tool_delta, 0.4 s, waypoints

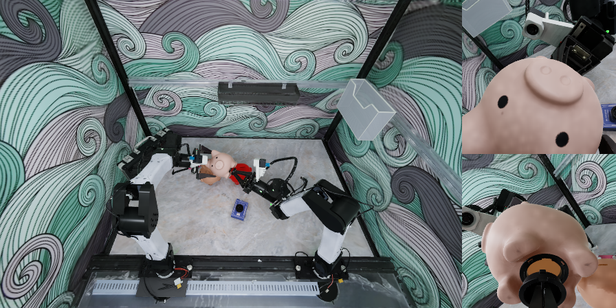R 33 654 464, -86 -20 47, 28 59 76, 1. L -63 630 491, 97 24 9, -3 48 -88, 94. Camera 868, 1 75 66, 100 -2 0

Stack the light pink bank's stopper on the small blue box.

R498500489499498501499 L496490494499498502461
